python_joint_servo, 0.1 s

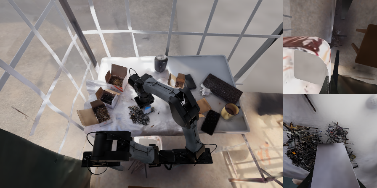R joints 41 120 95 -68 -1 14, 292 2 64, -5 -3 -100, 45 -89 0, 43. L joints -93 106 47 -25 -11 -8, 14 -43 -38, 18 -10 -98, -98 -9 -17, 2. Camera -105 26 906, 50 -1 -87, -3 -100 -1
right.servo_j([0.712, 2.096, 1.659, -1.192, -0.011, 0.240])
right.gripper.move(0.043)
left.servo_j([-1.625, 1.852, 0.814, -0.439, -0.184, -0.133])
left.gripper.move(0.002)

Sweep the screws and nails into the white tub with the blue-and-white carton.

right.servo_j([0.601, 1.973, 1.535, -1.159, 0.009, -0.139])
right.gripper.move(0.042)
left.gripper.move(0.000)
